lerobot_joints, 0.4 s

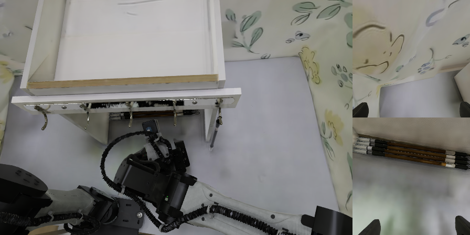R joints 77 93 54 -21 34 44, 175 105 91, 64 27 -72, 40 -92 1, 79. L joints 65 91 96 -61 49 49, 269 508 315, 84 2 -55, 1 -100 -3, 94. Camera 53 -1 721, 31 11 -94, 15 -99 -7
{"right_j1.pos": 76.8, "right_j2.pos": 93.3, "right_j3.pos": 53.9, "right_j4.pos": -21.4, "right_j5.pos": 34.3, "right_j6.pos": 44.0, "right_grip.pos": 84, "left_j1.pos": 64.8, "left_j2.pos": 90.7, "left_j3.pos": 96.1, "left_j4.pos": -61.0, "left_j5.pos": 48.5, "left_j6.pos": 49.4, "left_grip.pos": 100}

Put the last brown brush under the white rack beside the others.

{"done": true}
